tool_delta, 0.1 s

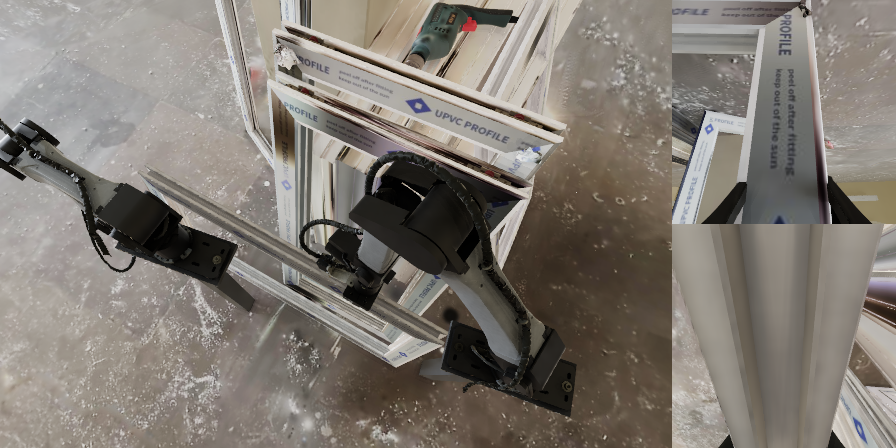R 56 876 174, -10 99 -9, 48 12 87, 34. L -486 1033 436, 24 84 49, -88 -3 48, 50. Camera 1285, 0 93 37, 100 0 0

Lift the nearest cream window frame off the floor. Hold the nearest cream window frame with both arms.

R533492467500514500466 L448525457498486497458
